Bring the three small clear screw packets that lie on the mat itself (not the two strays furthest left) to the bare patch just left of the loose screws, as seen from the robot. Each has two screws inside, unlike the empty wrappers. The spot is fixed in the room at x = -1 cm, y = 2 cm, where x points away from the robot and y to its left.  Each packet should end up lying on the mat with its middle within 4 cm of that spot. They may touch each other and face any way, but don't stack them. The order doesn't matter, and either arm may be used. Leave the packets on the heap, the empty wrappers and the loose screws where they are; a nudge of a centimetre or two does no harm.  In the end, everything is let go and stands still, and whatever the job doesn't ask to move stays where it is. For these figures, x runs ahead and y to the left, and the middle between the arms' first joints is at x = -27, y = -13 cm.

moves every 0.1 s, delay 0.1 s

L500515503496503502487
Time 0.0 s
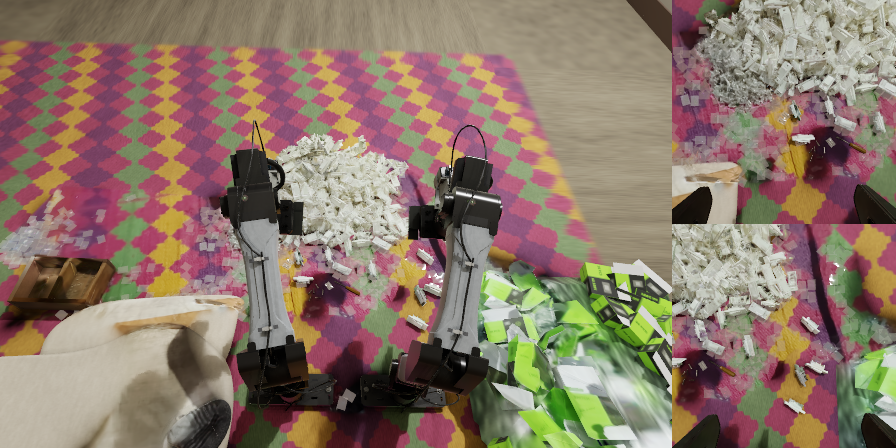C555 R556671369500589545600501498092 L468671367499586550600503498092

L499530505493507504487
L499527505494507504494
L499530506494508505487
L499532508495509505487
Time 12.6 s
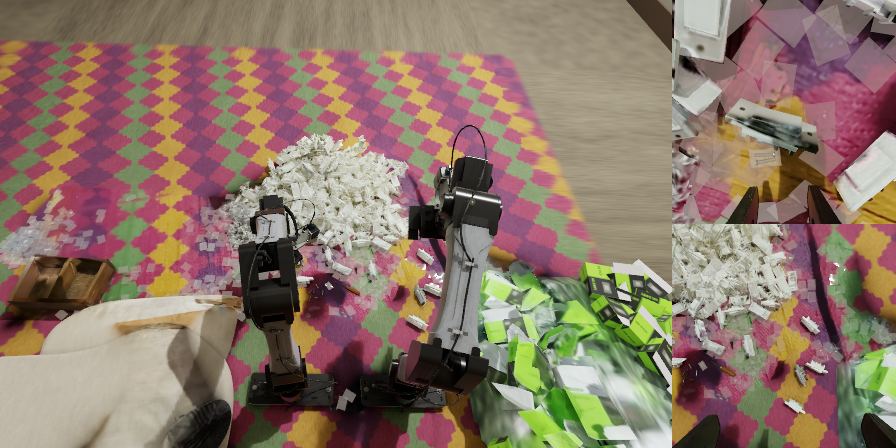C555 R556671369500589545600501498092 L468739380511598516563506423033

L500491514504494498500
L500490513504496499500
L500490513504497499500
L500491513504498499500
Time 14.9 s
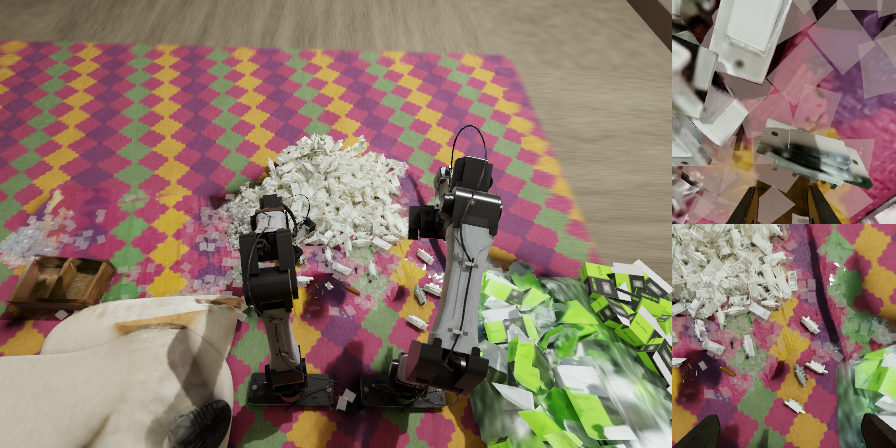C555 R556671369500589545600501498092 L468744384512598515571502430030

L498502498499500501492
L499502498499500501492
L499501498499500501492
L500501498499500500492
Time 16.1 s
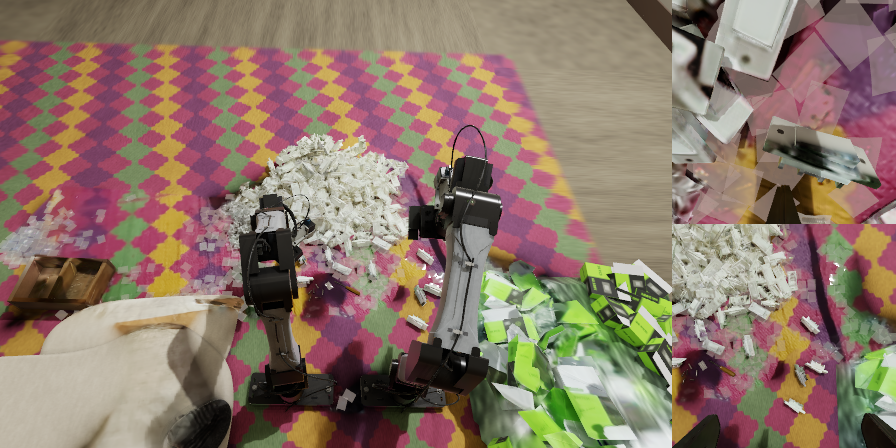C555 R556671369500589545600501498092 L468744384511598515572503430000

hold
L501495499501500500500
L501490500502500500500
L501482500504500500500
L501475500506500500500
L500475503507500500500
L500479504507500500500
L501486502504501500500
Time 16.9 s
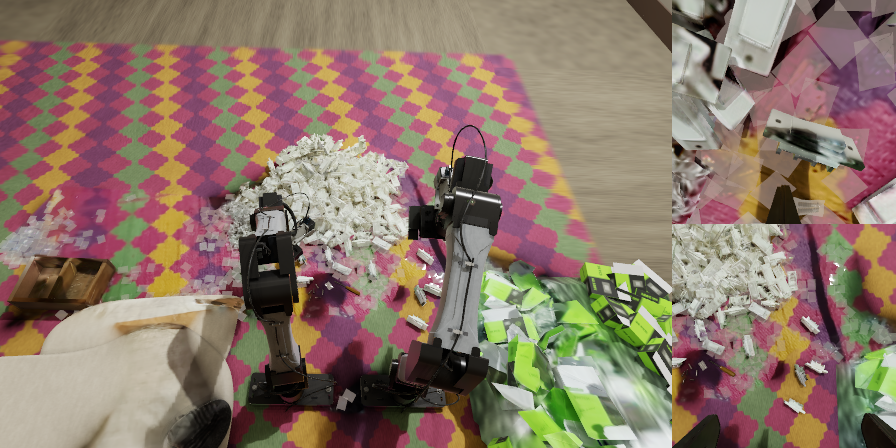C555 R556671369500589545600501498092 L468741384510598517572505430000

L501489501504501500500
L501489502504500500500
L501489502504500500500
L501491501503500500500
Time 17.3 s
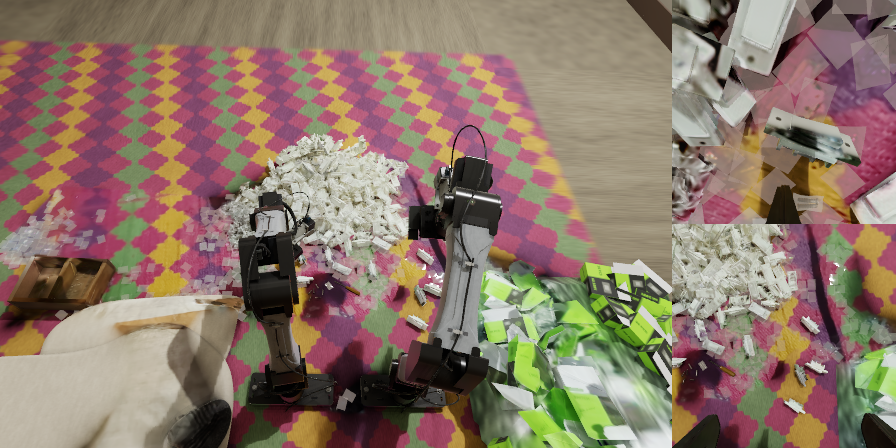C555 R556671369500589545600501498092 L468739384510598518572506430000

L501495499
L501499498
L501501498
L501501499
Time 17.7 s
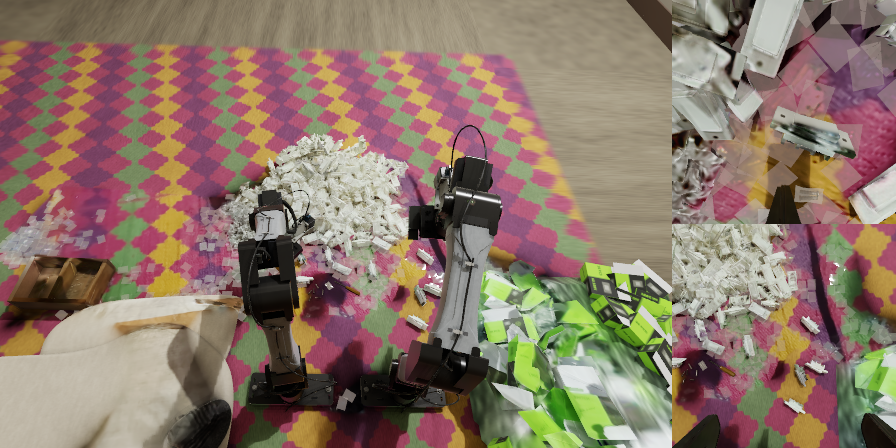C555 R556671369500589545600501498092 L468738384510597520572507431000

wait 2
L501500498498493499507
L500500497497485498507
L500500498496479498508
L499500498496475498505
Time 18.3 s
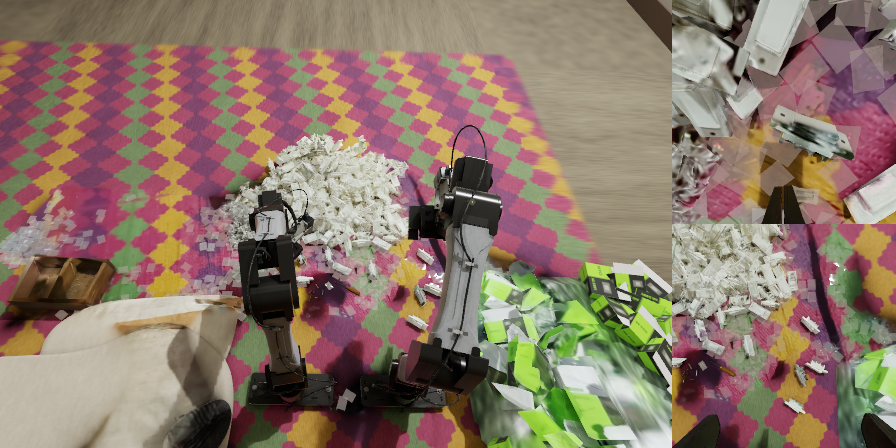C555 R556671369500589545600501498092 L468738383510598519578504438005

L499499497496474499505
L497499497496473499500
L496499496495472500506
L496499496495472501500
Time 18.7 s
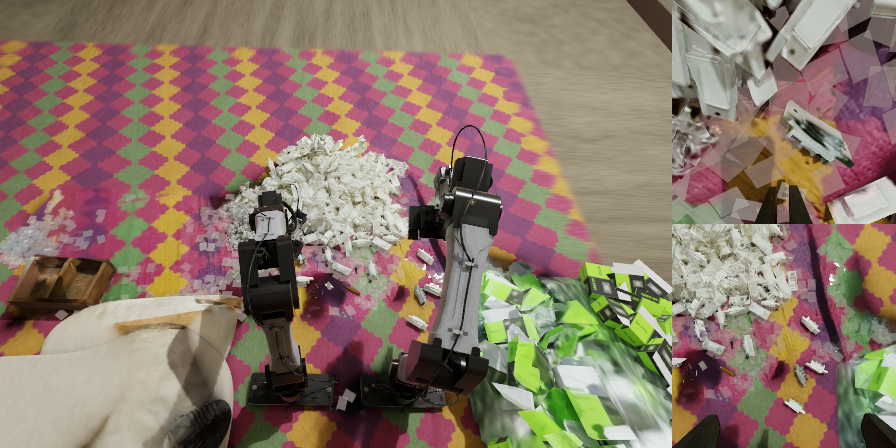C555 R556671369500589545600501498092 L469738381509598517592498460011

L496499496496472502505
L496498496496472502500
L496498495496472502506
L496498495496473502500
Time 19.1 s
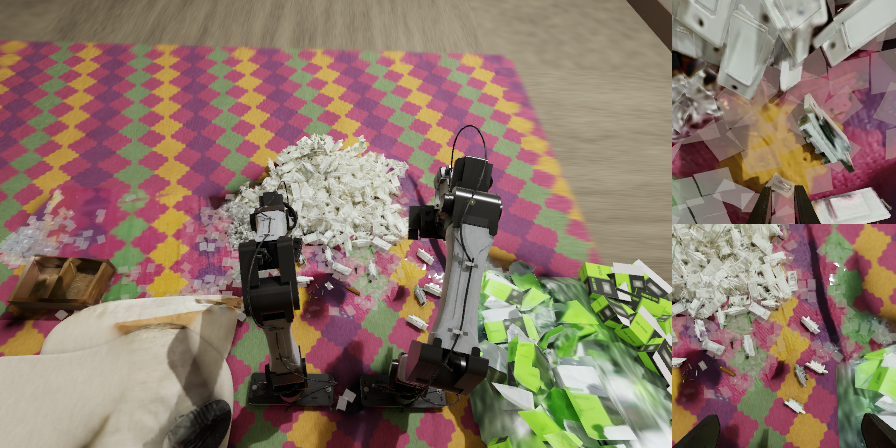C555 R556671369500589545600501498092 L469737380506599514599496487018

L496499495496473502505
L497499495496473503500
L496499496497472503500
L496499496497472503500
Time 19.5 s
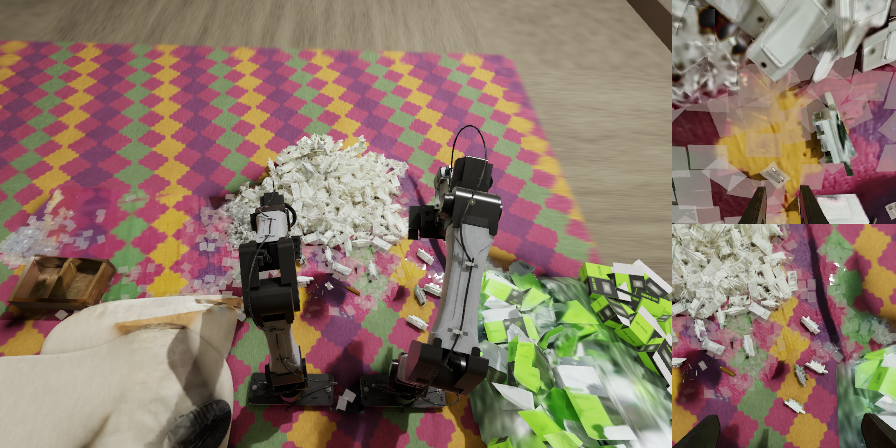C555 R556671369500589545600501498092 L470737378504599511599494513023

L495499496497472503500
L496499496497472503500
L496500497497472504500
L496500497497472504500
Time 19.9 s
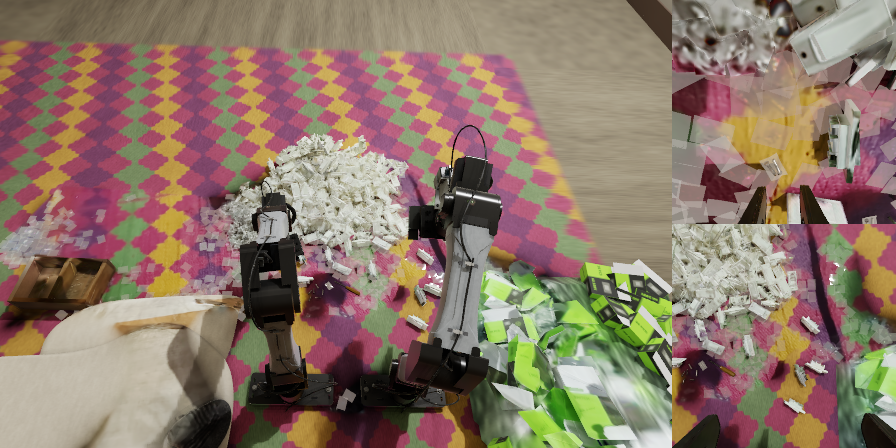C555 R556671369500589545600501498092 L470737377502600509592495539023

L495499497497472504500
L495499497497472504500
L495499499498480504500
L495499501499488505500
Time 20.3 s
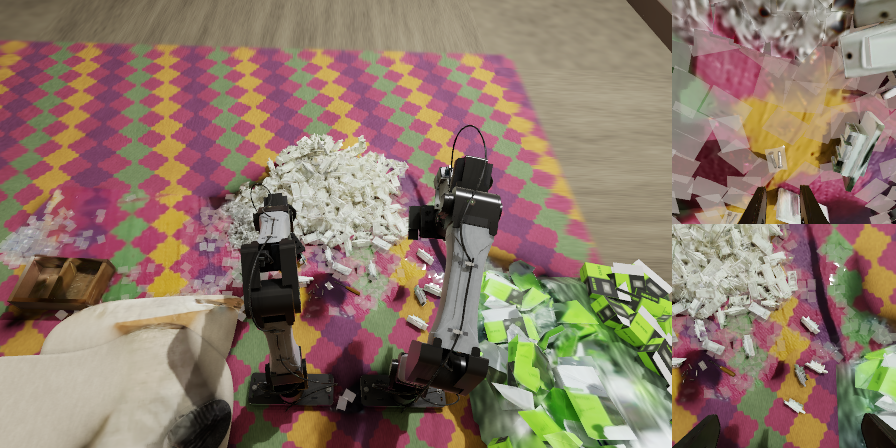C555 R556671369500589545600501498092 L471737376500600505578497563023

L495499502500494505500
L495499502500497505500
L495499502500499504500
L495499502500500504500
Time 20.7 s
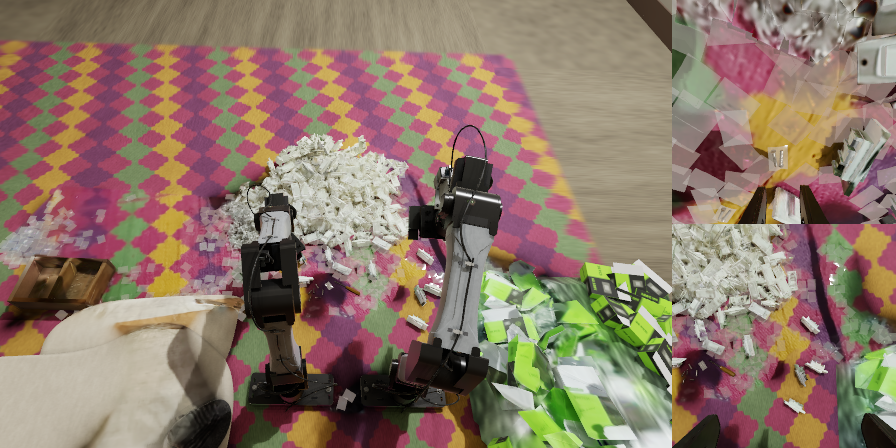C555 R556671369500589545600501498092 L471737376499600505575498566023

L496499502500500504500
L497499503
L498499503
L499498503
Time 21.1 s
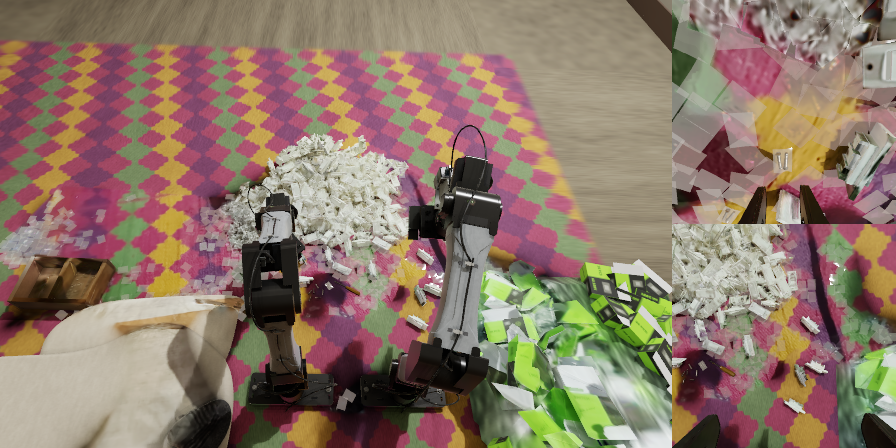C555 R556671369500589545600501498092 L470737376496600504575500566023

L499498503
L500498503
L500498503
L500499503
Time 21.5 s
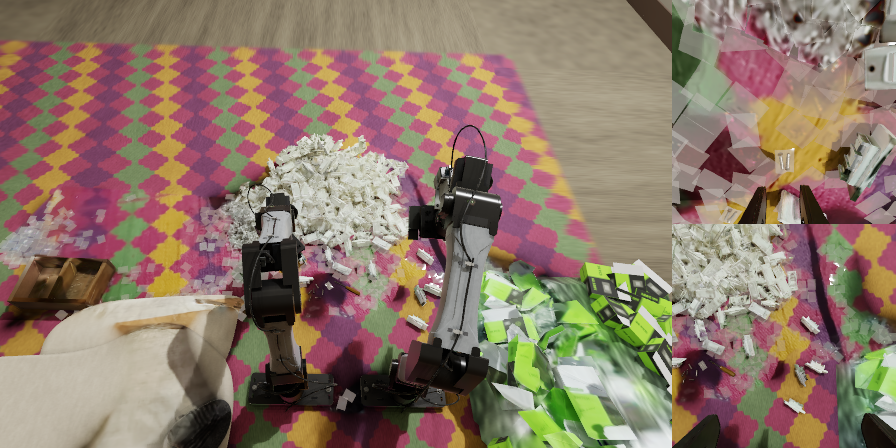C555 R556671369500589545600501498092 L470737376495600504575501566023

hold
hold
hold
hold
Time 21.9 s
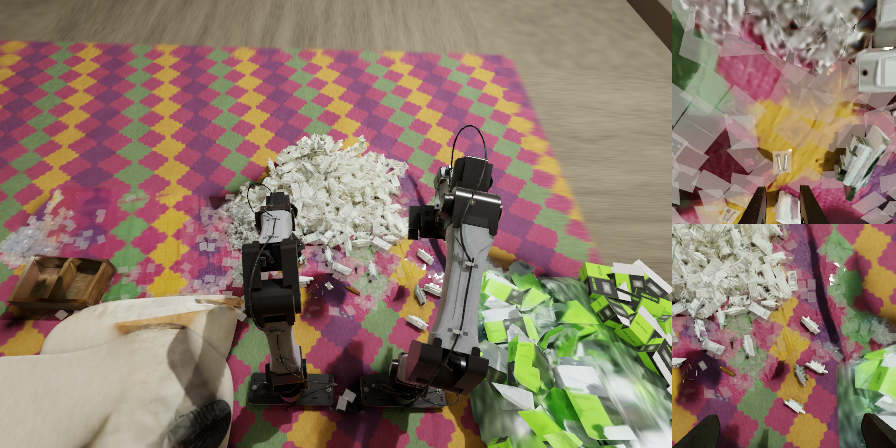C555 R556671369500589545600501498092 L470736377495600505575500566023

hold
L501510499497496499500
L502519498495491498500
L502525497493492498500
L502525497493494498500
L502517499496497499500
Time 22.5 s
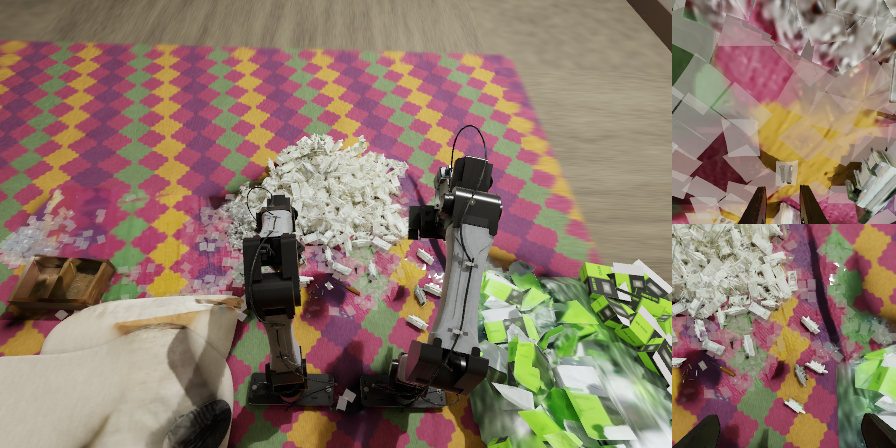C555 R556671369500589545600501498092 L470742375496600497571505570023

L501509502
L501503503
L501502503
L501503502
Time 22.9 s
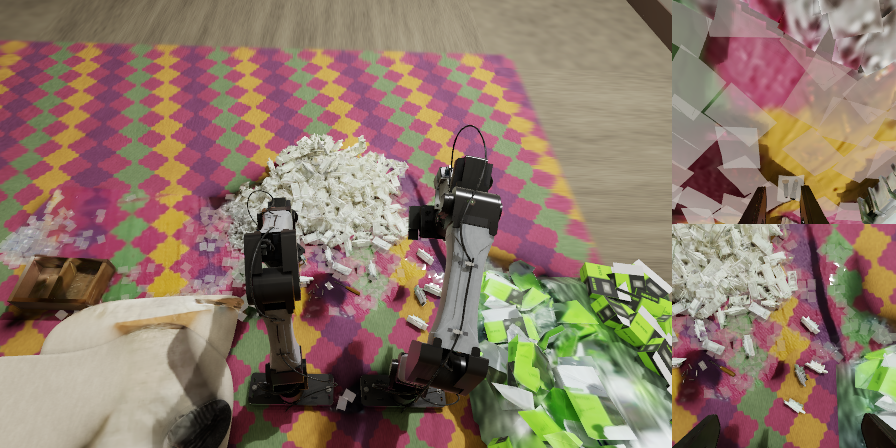C555 R556671369500589545600501498092 L470743376496600496570505571023

L501503502501499499495
L501503501501500499495
L502503499500500499492
L502502498499500499492
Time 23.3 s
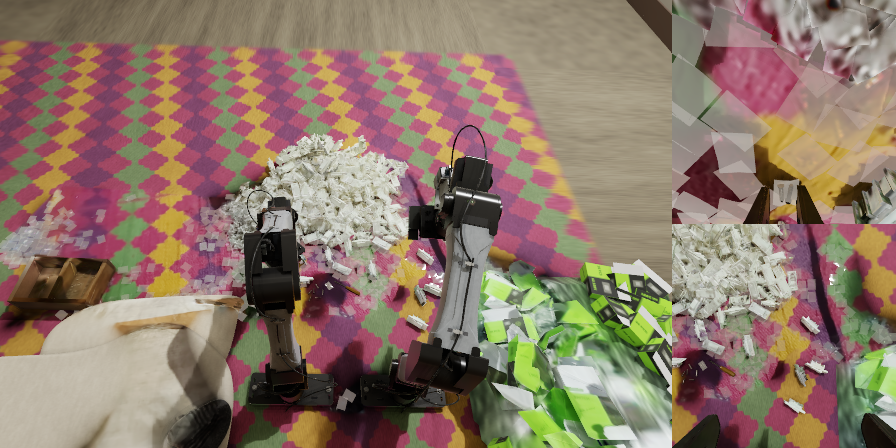C555 R556671369500589545600501498092 L470744377496600497570504571015

L502502497499500499493
L502502498499500499494
L501502497499500499495
L501502497499500500495
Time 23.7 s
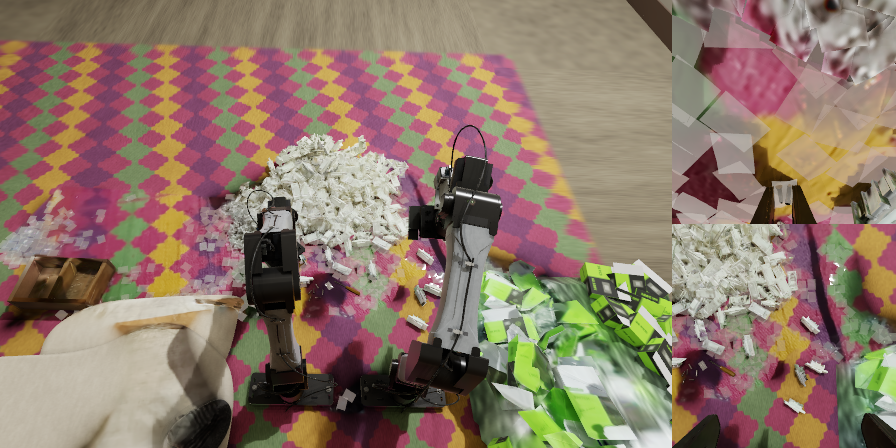C555 R556671369500589545600501498092 L470744377496600497570504571012

L501497497500500500506
L500491498502500500500
L500483498503500500500
L500476498505500501500
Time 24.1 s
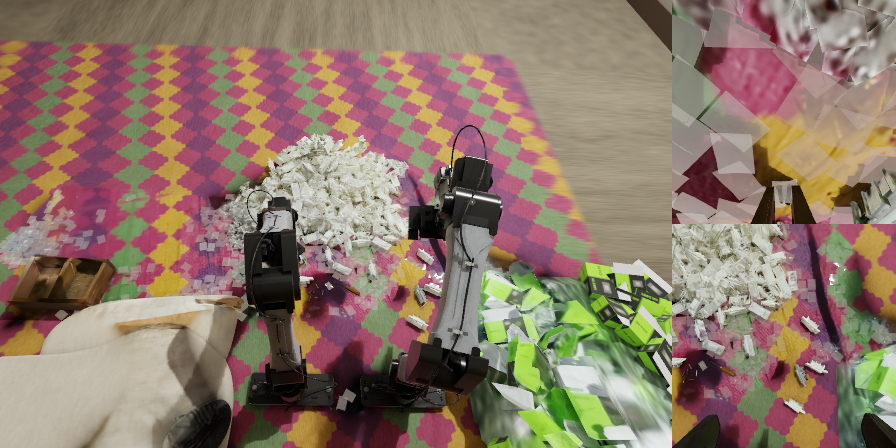C555 R556671369500589545600501498092 L470743376497600497570504571012

L500477500506500501500
L499481501505500501500
L500489499
L500491498
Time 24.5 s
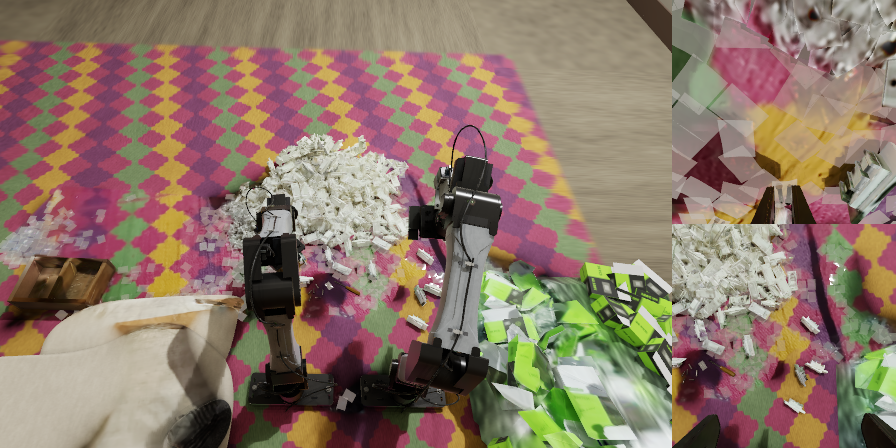C555 R556671369500589545600501498092 L470740377497600501570502571012

L500491499
L500491499
L500492500
L499494500
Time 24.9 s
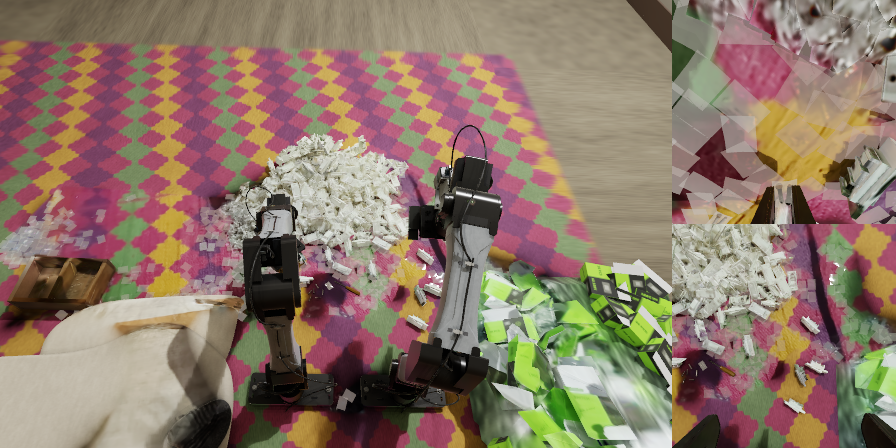C555 R556671369500589545600501498092 L470738377497600502570501571012

L499498499
hold
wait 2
L501497495500507500500
L502494491500514501500
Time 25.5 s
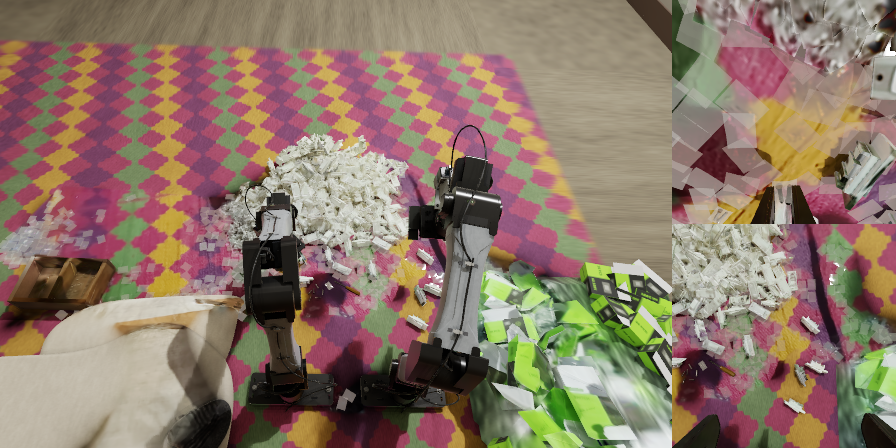C555 R556671369500589545600501498092 L470737376497600502571501571012

L505491483500520501500
L507492478499523501500
L510496471499525501500
L511501469499526501500
